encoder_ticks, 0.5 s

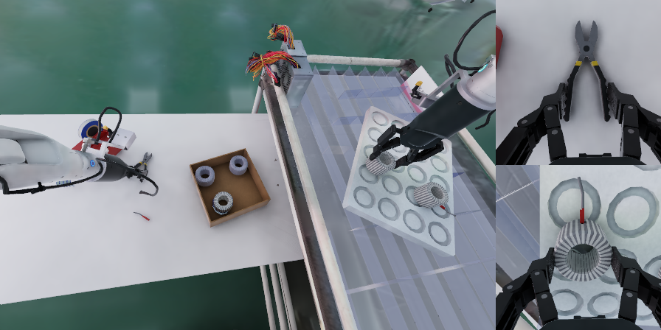R joints 138 -47 -130 35 119 84 -82, 395 -474 262, -1 0 -100, -39 -92 1, 62. L joints -93 54 118 -66 127 23 -137, 497 230 14, 40 -13 -91, -32 -95 0, 48. Camera 147 -4 717, 46 -18 -87, -9 -98 15
3613,1518,564,2447,3407,3005,1116,62,995,2663,3388,1292,3493,2309,487,48

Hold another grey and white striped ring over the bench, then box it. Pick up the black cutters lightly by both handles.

3622,1522,564,2460,3403,3001,1123,45,990,2665,3395,1295,3478,2305,495,43
